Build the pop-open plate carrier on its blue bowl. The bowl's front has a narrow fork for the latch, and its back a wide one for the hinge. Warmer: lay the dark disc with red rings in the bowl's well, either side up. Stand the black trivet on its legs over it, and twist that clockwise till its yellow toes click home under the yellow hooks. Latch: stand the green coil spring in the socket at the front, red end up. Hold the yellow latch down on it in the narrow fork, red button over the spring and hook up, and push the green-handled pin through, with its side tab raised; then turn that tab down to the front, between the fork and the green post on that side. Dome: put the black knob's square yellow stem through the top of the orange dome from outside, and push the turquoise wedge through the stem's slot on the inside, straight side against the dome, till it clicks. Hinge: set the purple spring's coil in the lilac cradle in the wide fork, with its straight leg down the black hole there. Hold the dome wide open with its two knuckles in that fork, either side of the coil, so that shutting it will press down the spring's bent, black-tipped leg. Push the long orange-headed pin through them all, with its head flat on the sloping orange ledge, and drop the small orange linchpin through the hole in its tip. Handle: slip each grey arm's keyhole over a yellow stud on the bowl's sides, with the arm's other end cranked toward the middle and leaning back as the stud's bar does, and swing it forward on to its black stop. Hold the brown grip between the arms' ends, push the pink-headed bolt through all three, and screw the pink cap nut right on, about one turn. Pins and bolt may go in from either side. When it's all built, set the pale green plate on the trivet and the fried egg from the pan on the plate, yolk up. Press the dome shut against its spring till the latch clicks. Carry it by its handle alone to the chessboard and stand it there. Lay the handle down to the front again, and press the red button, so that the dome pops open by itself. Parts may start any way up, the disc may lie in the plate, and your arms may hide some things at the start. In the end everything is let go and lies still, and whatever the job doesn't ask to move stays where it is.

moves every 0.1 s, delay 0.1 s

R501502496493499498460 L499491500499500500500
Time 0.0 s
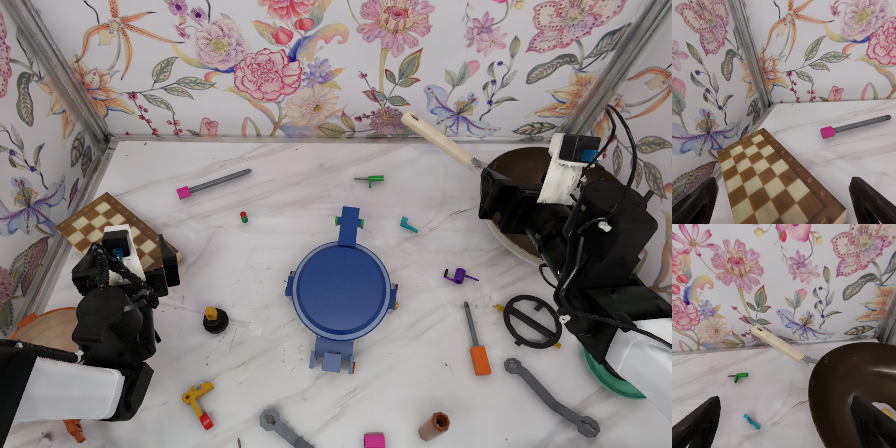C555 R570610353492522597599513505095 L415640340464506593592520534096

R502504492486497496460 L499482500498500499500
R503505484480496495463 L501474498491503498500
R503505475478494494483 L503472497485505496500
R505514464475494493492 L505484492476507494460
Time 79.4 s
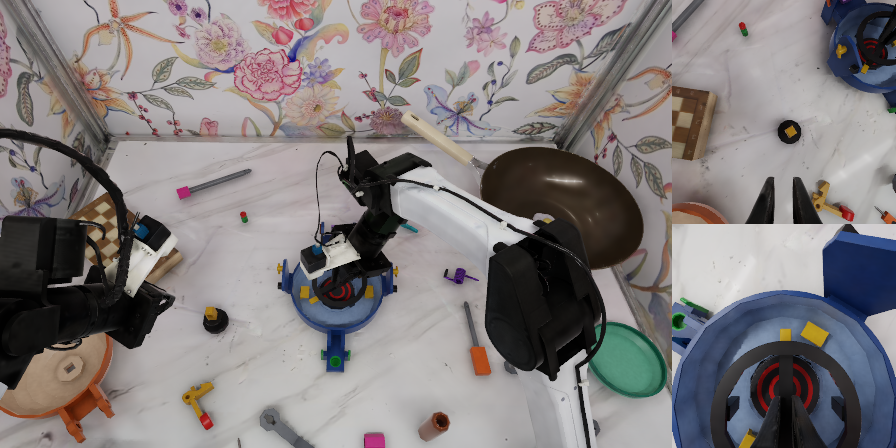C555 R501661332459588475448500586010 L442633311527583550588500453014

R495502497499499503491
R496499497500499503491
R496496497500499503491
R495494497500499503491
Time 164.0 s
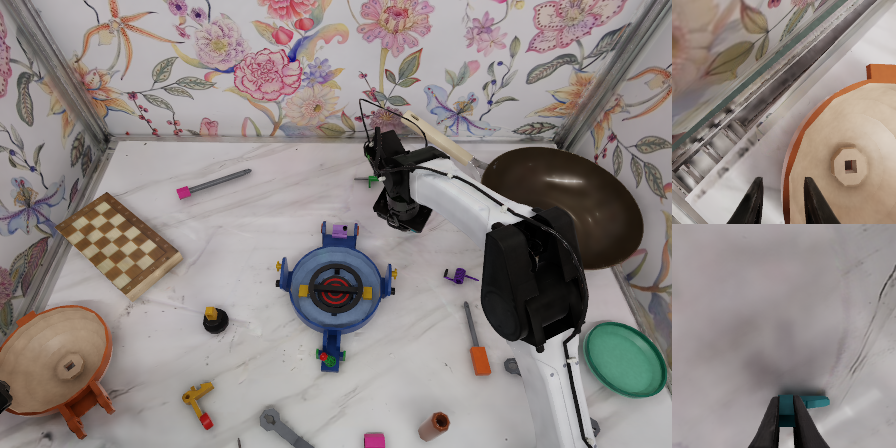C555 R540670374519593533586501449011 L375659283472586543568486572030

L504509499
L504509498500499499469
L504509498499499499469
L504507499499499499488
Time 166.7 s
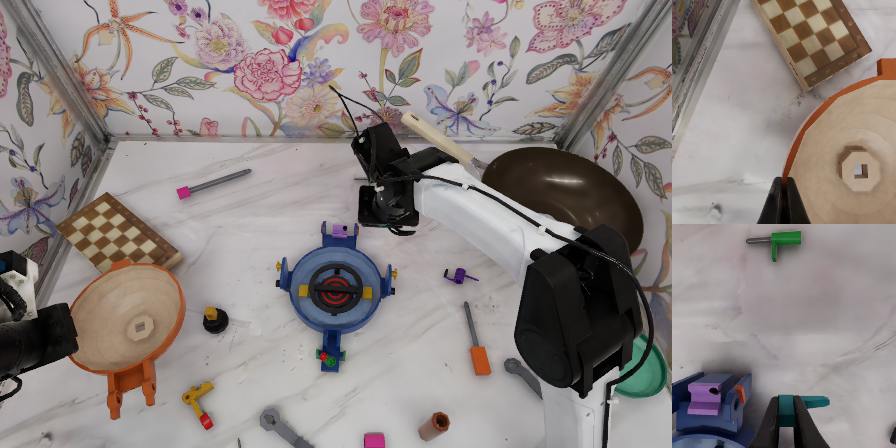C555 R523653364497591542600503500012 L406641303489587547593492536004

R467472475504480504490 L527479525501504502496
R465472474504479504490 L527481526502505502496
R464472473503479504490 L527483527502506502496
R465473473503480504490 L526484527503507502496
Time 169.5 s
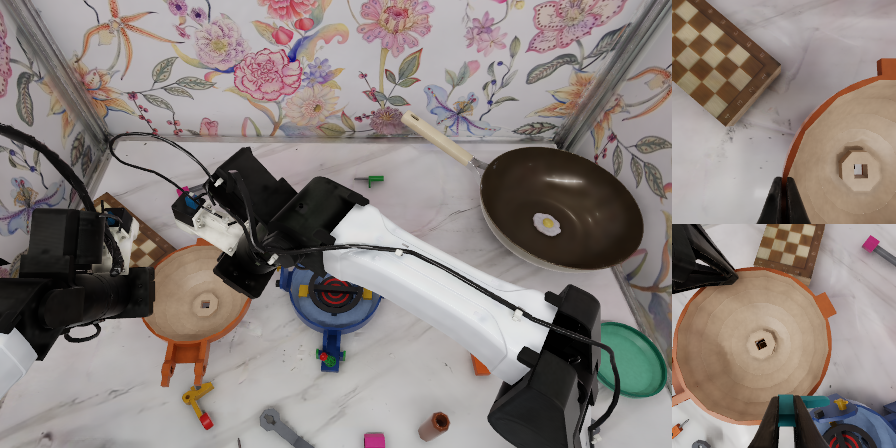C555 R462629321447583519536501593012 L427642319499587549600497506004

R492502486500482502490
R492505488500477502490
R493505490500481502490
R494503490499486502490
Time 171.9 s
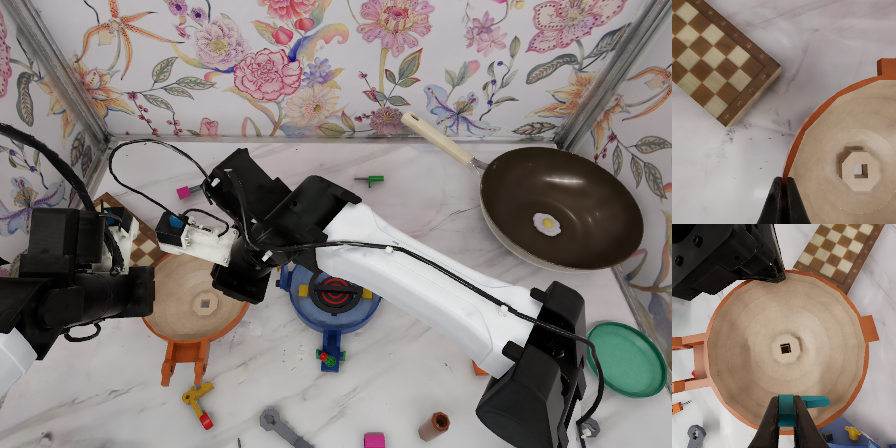C555 R459630317442582506512501599012 L428642320499587550600497506004

L501510501
L500511500
L500513500
L500513500
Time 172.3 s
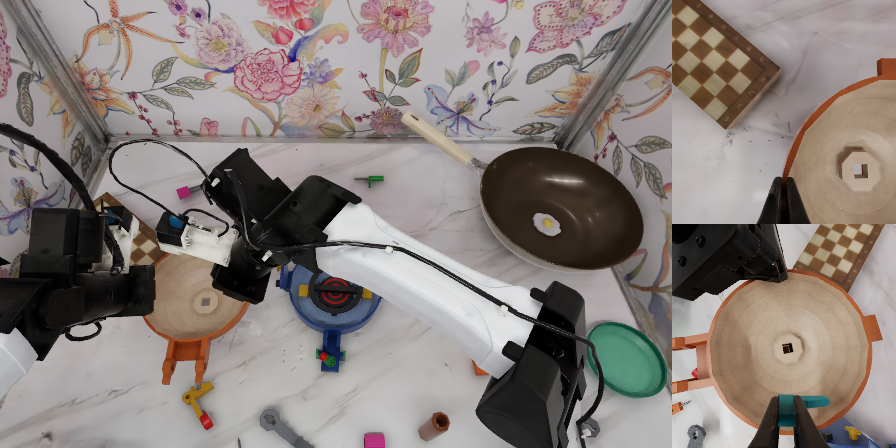C555 R459630317442582506512501599012 L428642320499586551600497506004

L500513500
L500513500
L500513500
L500513500
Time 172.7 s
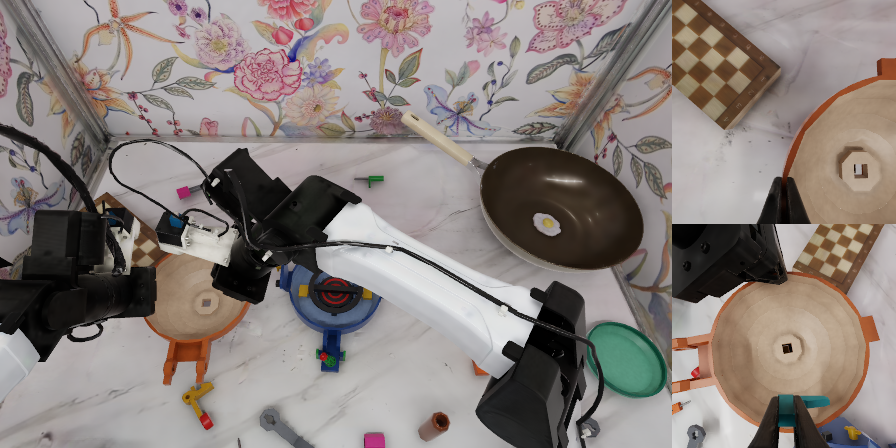C555 R459630317442582506512501599012 L428643320499586551600497506004

L500513500
L500514499
L500516497498500501496
L500515497
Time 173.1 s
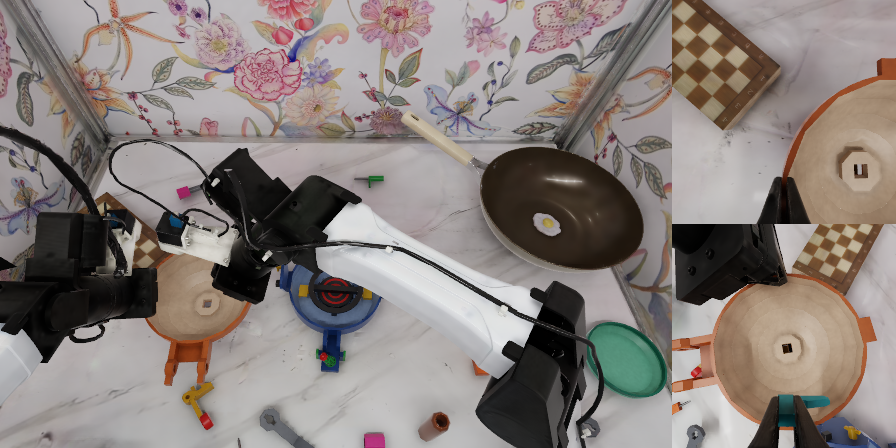C555 R459630317443582506512501599012 L428645320499586550600497506004

L500512498
L500510499
L500510499
L500508499
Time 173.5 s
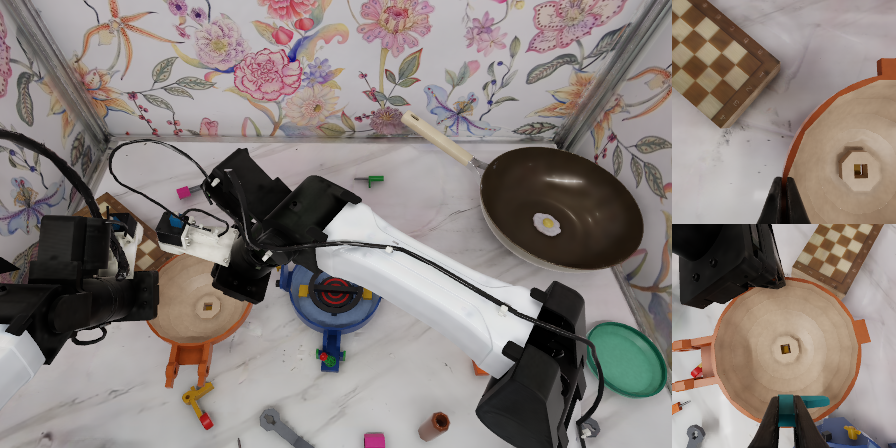C555 R459630317443582506512501599012 L428647320499587549600498506004

L500505500
hold
hold
hold
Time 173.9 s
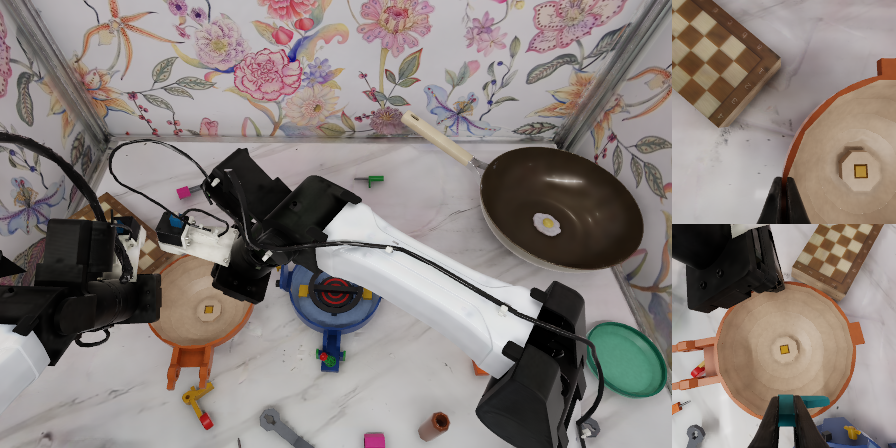C555 R459630317443582506512501599012 L428648320499587549600498506004

hold
R501504495499501497490 L499503499500500499496
R502507489498502494490 L498505499500499498496
R502508486498502493490 L498506499
R500508484497502493490 L499505500
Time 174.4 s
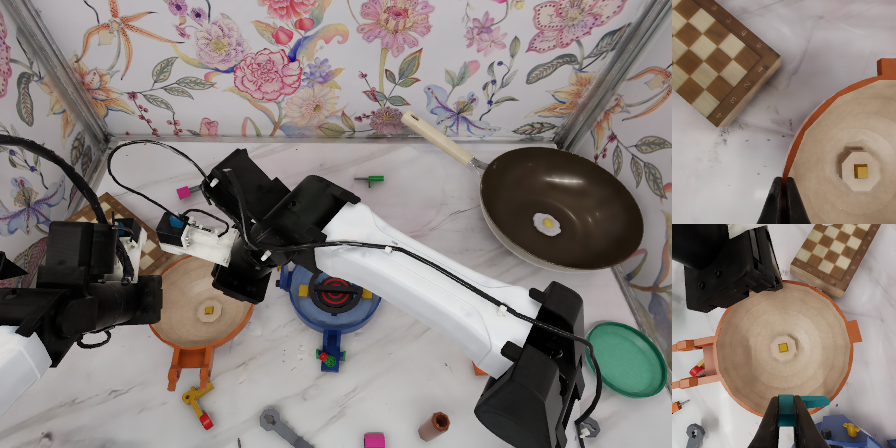C555 R459631316445583507514501599012 L428649319499587549600498506004

R499508484497501493490 L499505501
R499507485498502493490 L499505501
R500507486498502493490 L500505502500502498496
R500507485498502493490 L501503503500504498496
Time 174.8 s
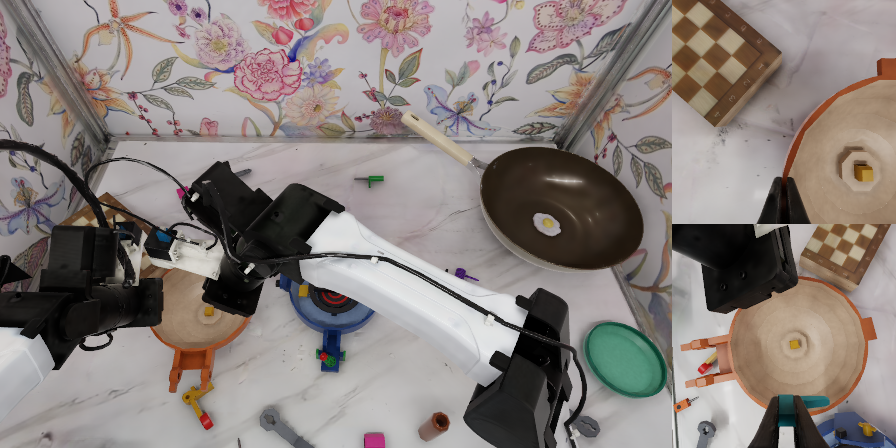C555 R458632312449586506514501599012 L427651319499587549600498506004

R500506485498501494490 L502501505500509499496
R501507486498501494490 L503500507501514499496
R501507486497501493490 L506499510501519499496
R500507486498502493490 L508497512501523499496
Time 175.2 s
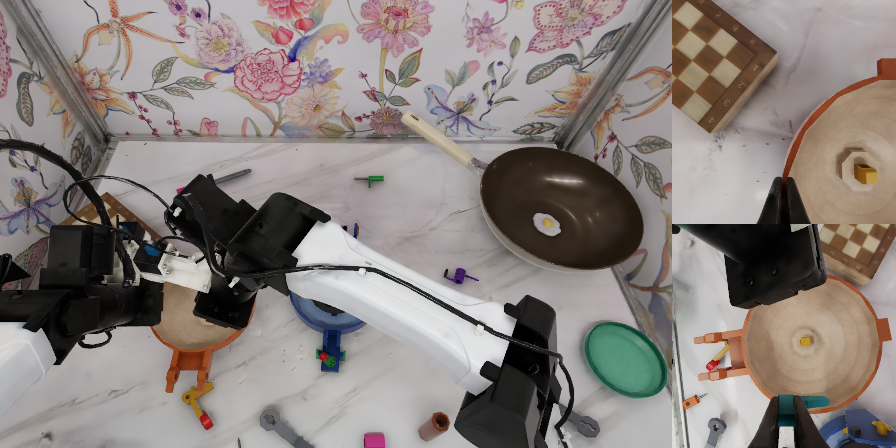C555 R457633308453588505514501599012 L427652321502587549600497500004

R500507485498502493490 L511497513500527500496
R502508484497501493490 L513497513500530500496
R502507484497501493490 L516497511500531500496
R502507485498501493490 L518497509499532499496
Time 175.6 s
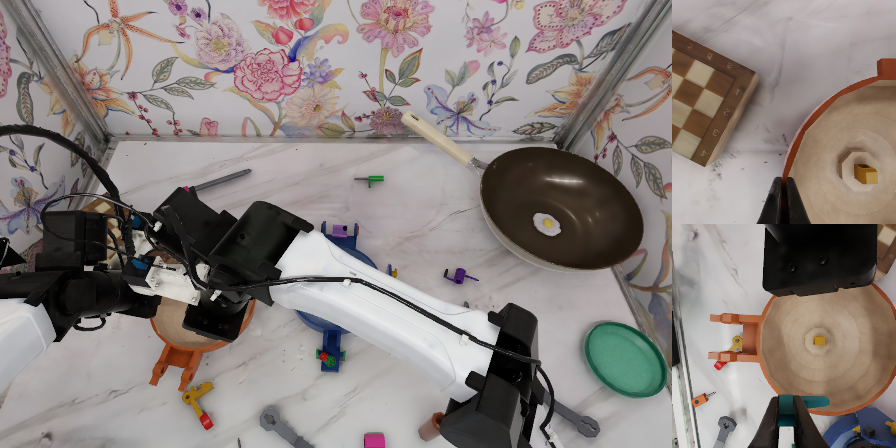C555 R455634304457590505514501599012 L429652326512587548598498479004

R499506486498501494490 L520498507499532499496
R495504486499500496490 L520499504498532498496
R492503492500500499490 L522499501497532498496
R493502496500500501490 L524500498497532498496
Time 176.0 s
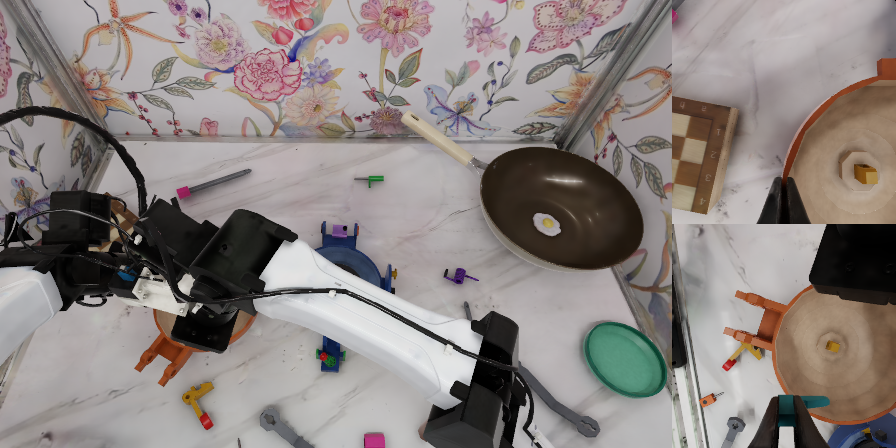C555 R453635301460591504513501599012 L434652331524586544588500453004

R497503499 L525500496496532498496
R497504500 L524500493495532498496
R498505499 L526501492495533499496
R499506499 L526501489494532498496
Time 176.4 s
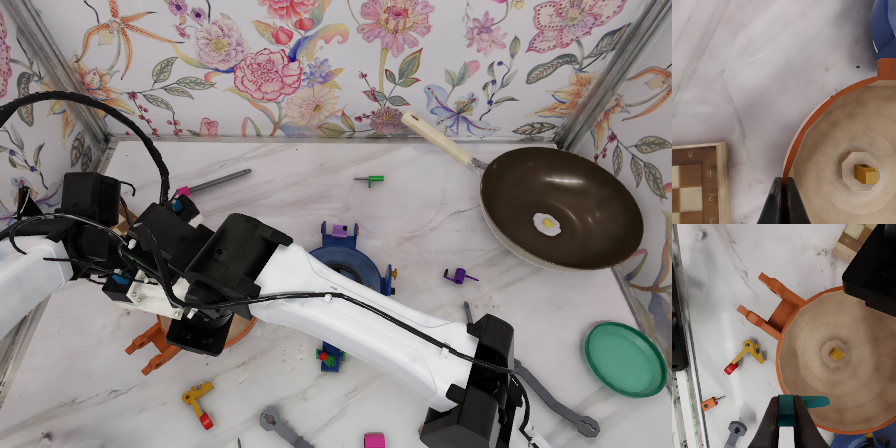C555 R452635300459591504513501599012 L439651335534586537572501431004

R500507498 L526501487494532498496
R500504499 L526502485493532498496
R500504498 L526502482493531498496
R501502498 L526503480493531499496
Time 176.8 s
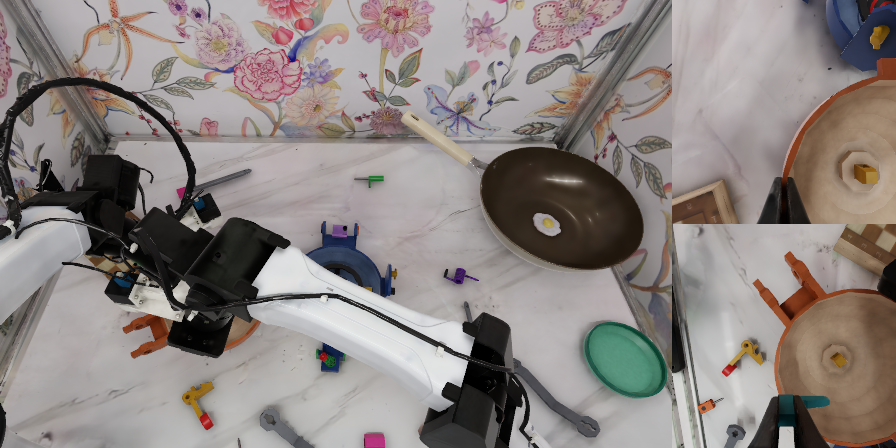C555 R452637301460591504513501599012 L446651337542587527550503413004

R500501498 L526503478492531499496
R501499498 L526504476491531499496
R500497498 L525505474490531499496
R501497498 L524505472489529499496
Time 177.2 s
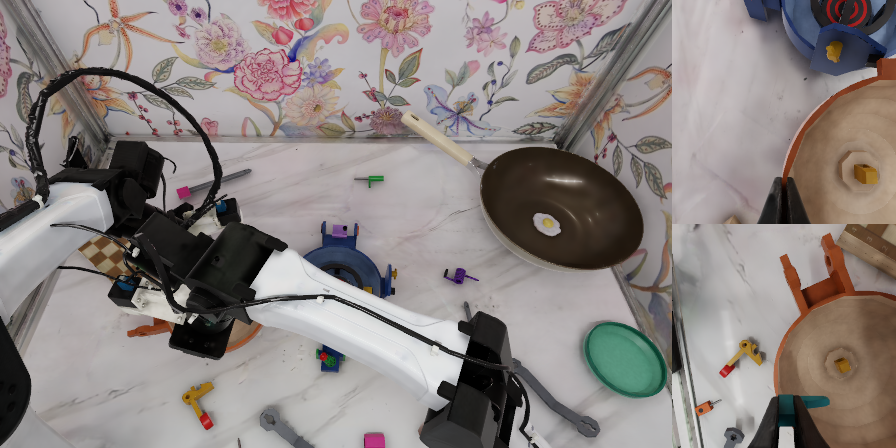C555 R452640301461592503513502599012 L454650338546587515520506402004

R501495498 L518506471489523498496
R501494498 L515506470488519498496
R501492498 L513507470488517498496
R501491498 L511507471487515499496
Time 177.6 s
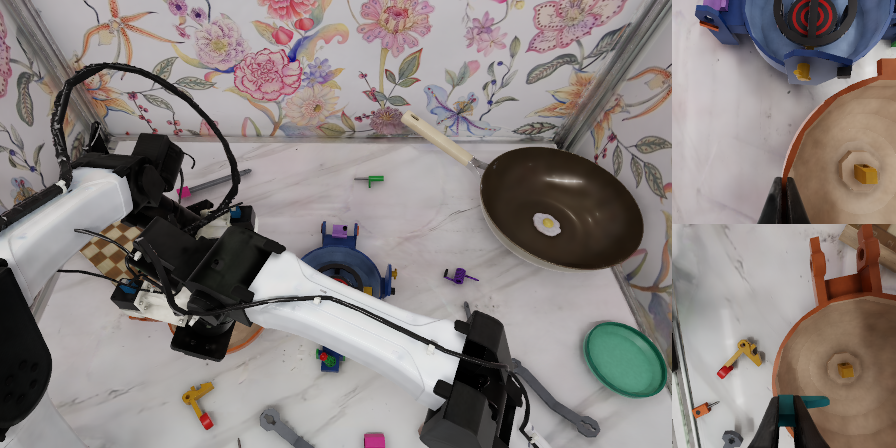C555 R452642301461592503513502599012 L458650338548587508503508400004

R502492498 L509507471487513499496
R501490498 L507507471487511499496
R501490498 L505508472487508499496
R501490498 L503510473486506500496
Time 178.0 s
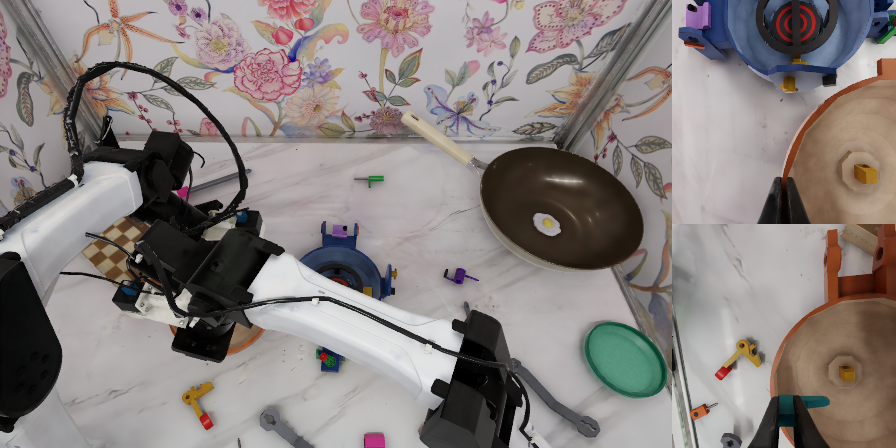C555 R452643301461592503513502599012 L461650337548587504493509401004

R502491498 L502511473486504500496
R502491497 L501512473486503500496
R503489497501500502490 L501513473486503500496
R504488497 L501514473486503500496
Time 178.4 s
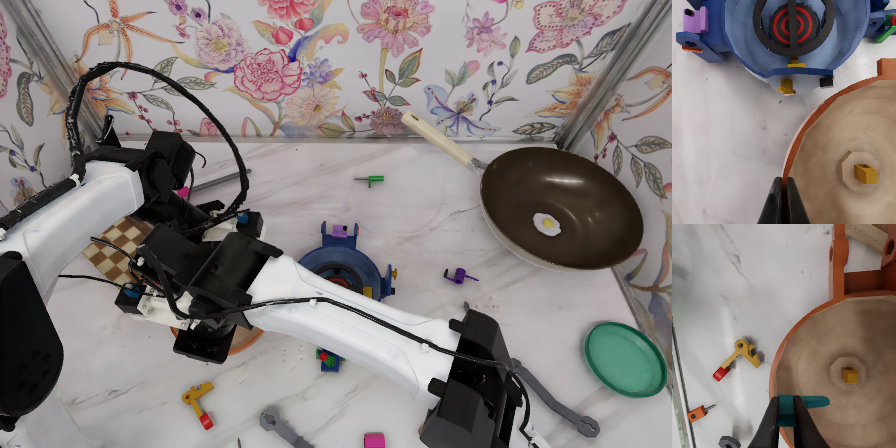C555 R452645301462593503513502599012 L461650337548587504491509401004

R503487497 L501514473486503500496
R503486497 L501514473486503500496
R502483498501500503490 L501514473486503500496
R502483498501500503490 L501514473486503500496
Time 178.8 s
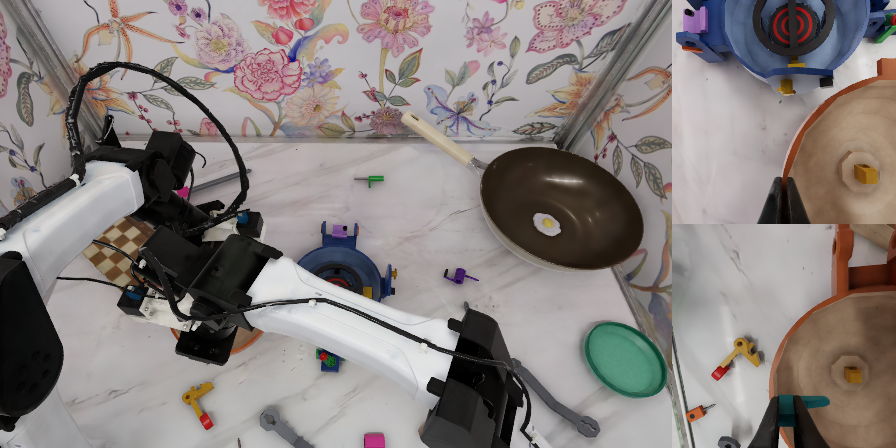C555 R452646300463593502513503599012 L461650337549587504491509401004

R502483497501500503490 L501514474486503500496
R502484498 L500513475486502501496
R502489498 L499512477487502501496
R501497498 L498511477488502502496
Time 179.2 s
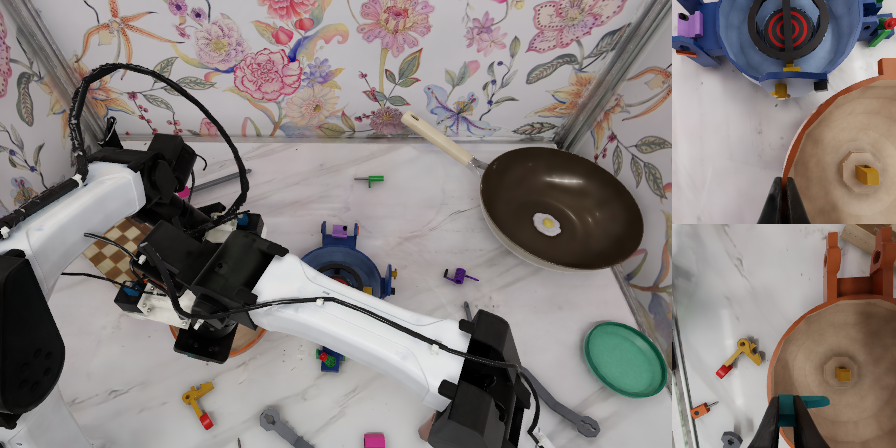C555 R452642300460592504513502599012 L462650336550587501490507401004

R501504498 L498511478488502502496
R500507499 L498510479489502502496
R500505499 L498510479489501502496
R499505499 L497510479489501503496
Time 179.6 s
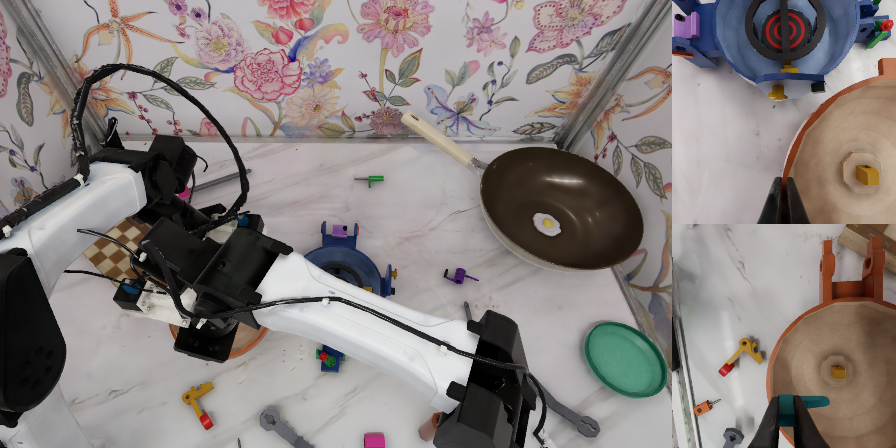C555 R453641300460591504513501599012 L462651335551586500490506401004

R499505499 L497510479489501503496
R499504499 L497510480489501503496
R500504500 L497509480489501503496
R500504500 L497509480489501503496
R500504500 L496508482490501503496
R500504501 L496506485492501502496
R500504500 L496503489495500502496
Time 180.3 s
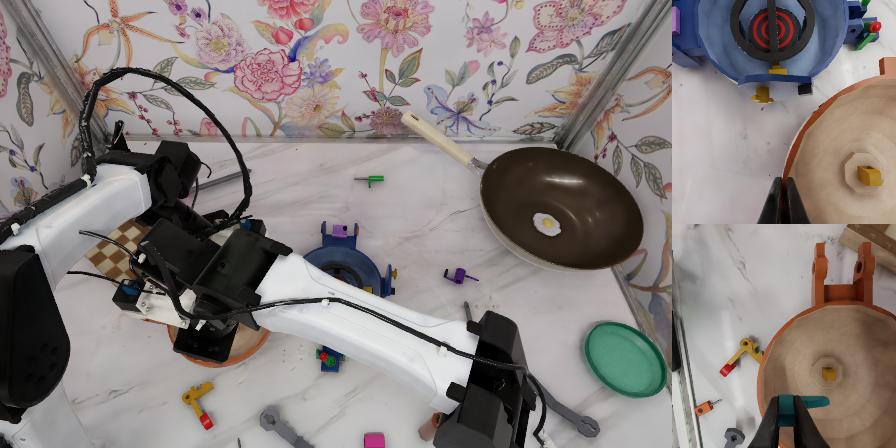C555 R453641300460591504513502599012 L462652332550586495489501401004

R500504500 L496502492496500502496
R500504501 L496502493497500502496
R500504500 L496502493497500502496
R500503500 L496501494497500502496
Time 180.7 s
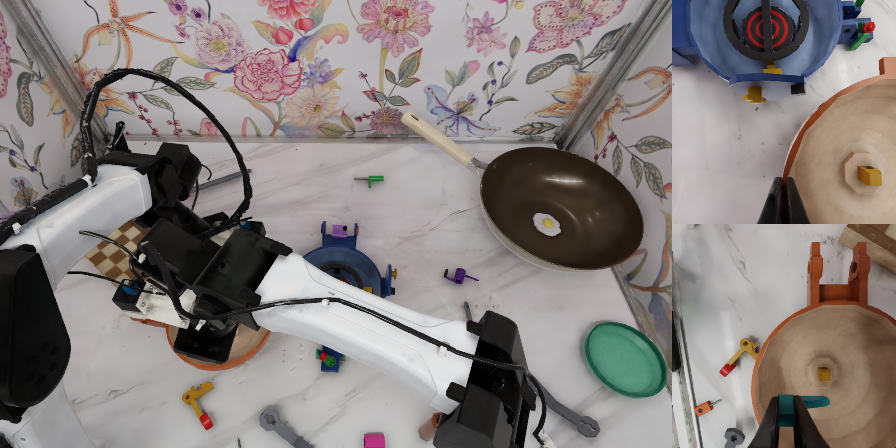C555 R453641300460592504513502599012 L462653331550586493489498401004

R500502500 L496501496
L497500498
L498499501
L498499502
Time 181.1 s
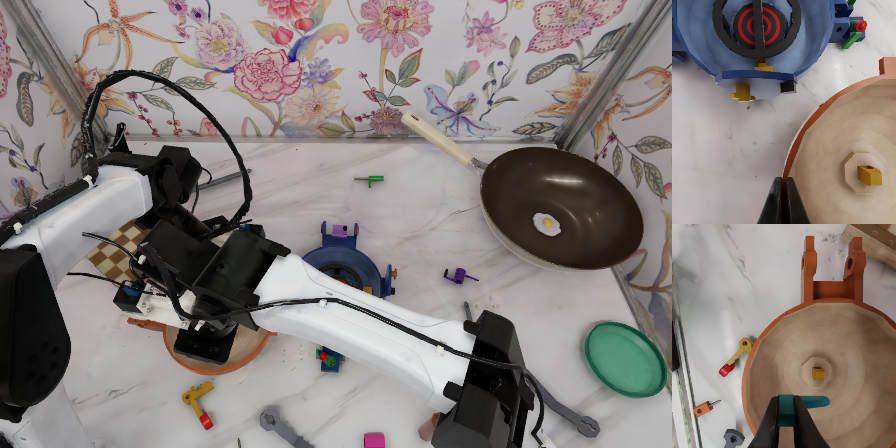C555 R453642300460592503513502599012 L462653329549587490488496401004

L498499502
L499499502
L499499502
L500499502
L500498503
L500498503
L500498503
L500498502
L500498502
R500499503501500501490 L497500501501497500496
R500497505501501502490 L494501500500494500496
R503497504502500503490 L491501500500489500496
R505496501502500503490 L489501500501485500496
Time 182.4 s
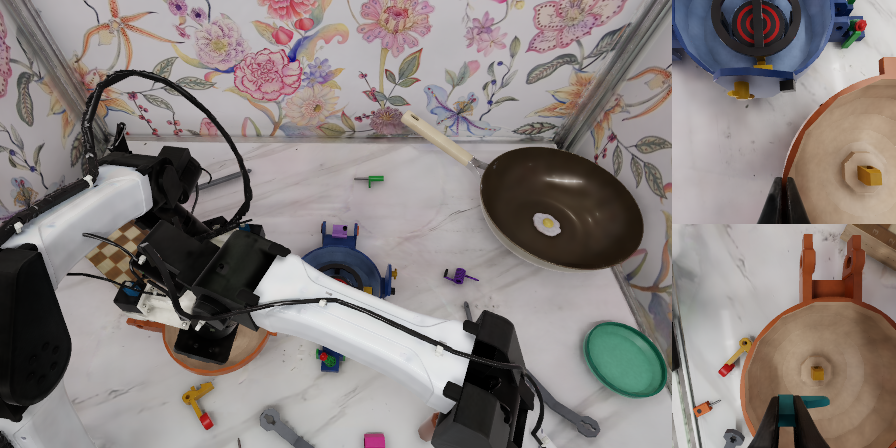C555 R453642300461592503513502599012 L461653329549587490490494401004

R509492500502500504490 L486501498501480501496
R509479501503500506490 L484501498501476501496
R510469502504500508490 L483501497501473501496
R510468502505500509490 L483501498501472501496
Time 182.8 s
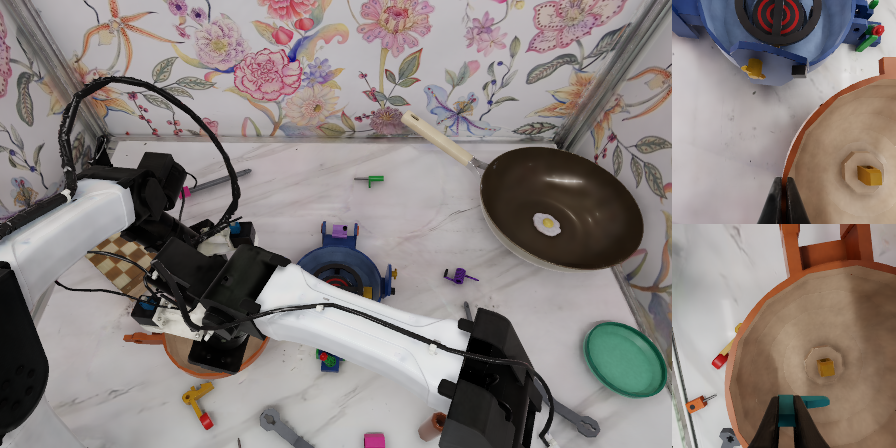C555 R457649298465594501513504599012 L458653329550587500508495400004

R513473501504500507490 L483501497501472501496
R513478500503499506490 L483501497501472501496
R513480501503499506490 L483501496501472501496
R514481501503499505490 L484501494501471501496
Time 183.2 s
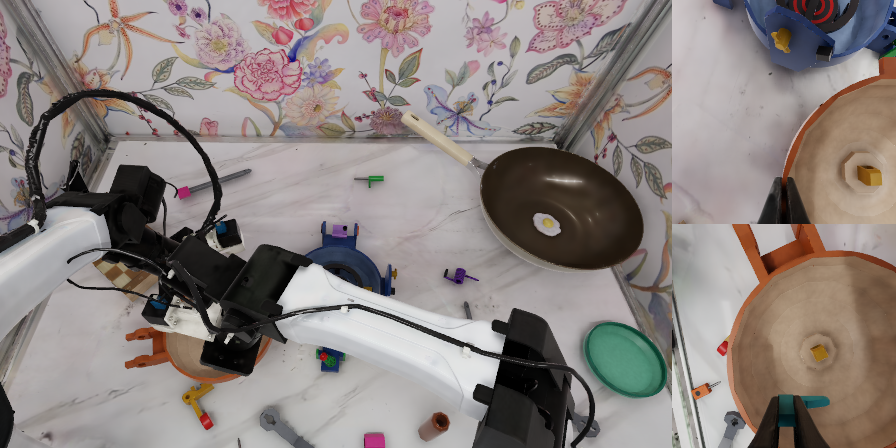C555 R461646297464593502513503599012 L453653327548587513534496406004

R514480501503499505490 L484501493501471501496
R512479500504499505490 L485501492501471500496
R510480500503499505490 L486501491501472500496
R509482500503499504490 L488501491502472500496
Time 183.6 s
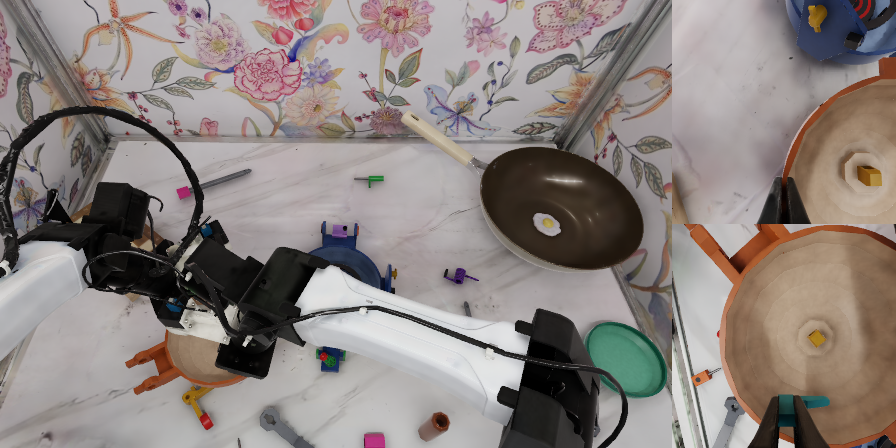C555 R466647296465593501514504599012 L449653324541588525557497418004

R506482502503499505490 L489501490502472500496
R504483503503499505490 L489501489502472500496
R502482503503499505490 L490501487501472500496
R500480504504499505490 L490501486501472500496
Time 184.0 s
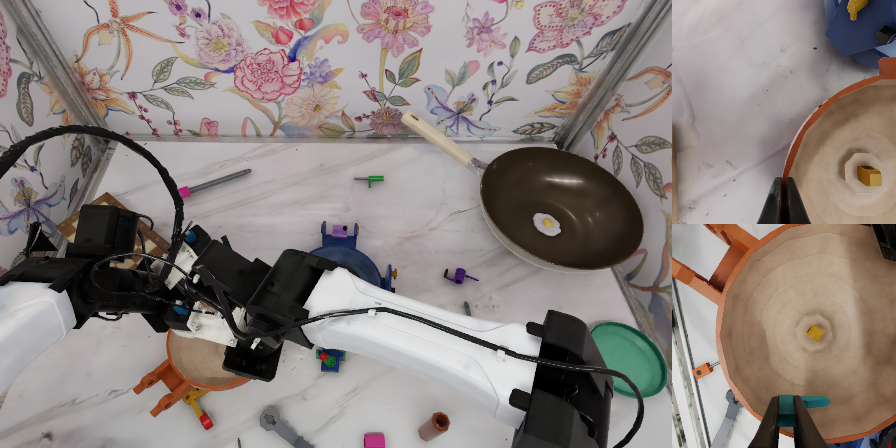C555 R468647296465594501514504599012 L445653320532588536577497436004

R500481503504499505490 L491502485501471500496
R500481503504499505490 L492502484502471499496
R500483503503499505490 L493502485502473499496
R500489503502500503490 L494502486501476499496
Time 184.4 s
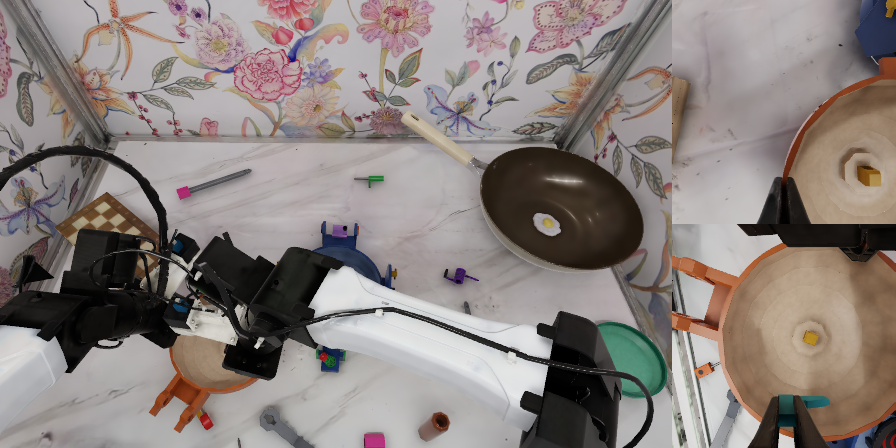C555 R468644296462593502513503599012 L443653315521588544591499458004

R500498502 L495503489501480499496
R500504500 L496503491501483499496
R500504499 L496503495501488499496
R500504500 L497503497501492499496
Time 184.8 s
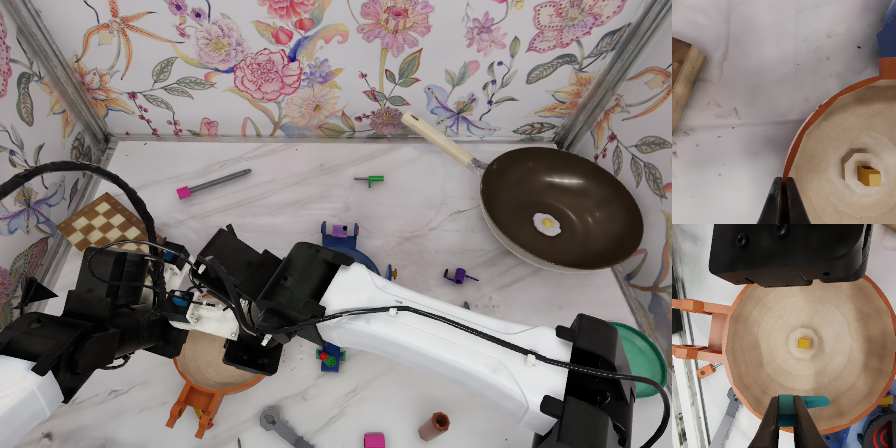C555 R468641296460592504513502599012 L442652312513587547597500474004

R500504500 L497503499501495499522
R500504500 L498502500502497499522
R500503500 L499500501502498499517
R500503500 L503494507506499497500
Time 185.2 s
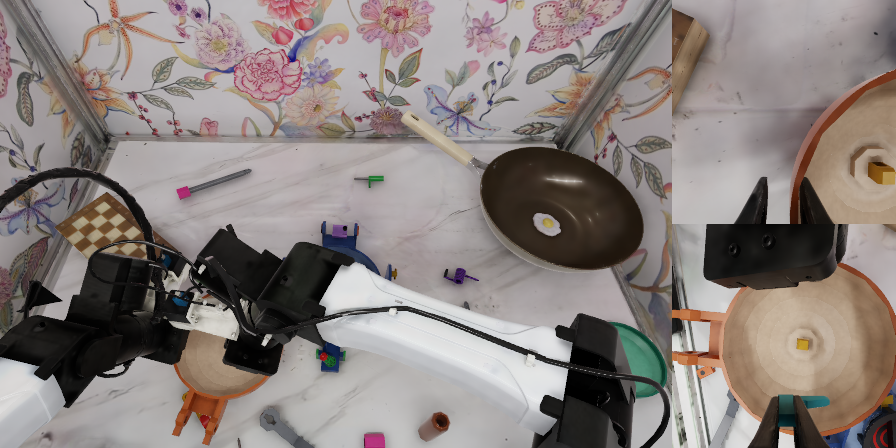C555 R468641296460592504513502599012 L440655309509590543598501479024

R500503500 L504491510507500497500
R500503500 L504491509506500497500
R500503500 L504491511504503497500
R500503500 L504493511501507498500
